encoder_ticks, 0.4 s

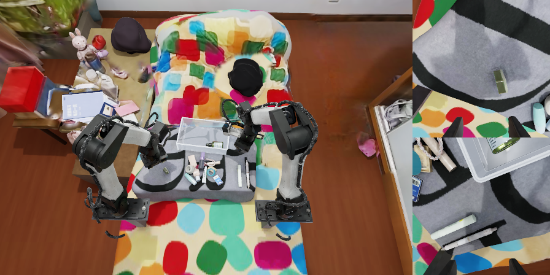R joints 21 116 62 -39 -9 -40, 288 -175 132, -10 13 -99, 86 -48 -15, 46. L joints -26 103 39 -27 -1 -56, 213 209 115, -2 3 -100, 50 -86 -3, 40. Camera -188 -24 1132, 47 1 -88, 1 -100 -1
2284,3363,2754,1605,1950,1590,46,1750,3226,2494,1740,2036,1405,40

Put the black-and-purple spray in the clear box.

2136,3196,2544,1673,2044,1748,46,1486,3451,2732,1827,1944,1476,40
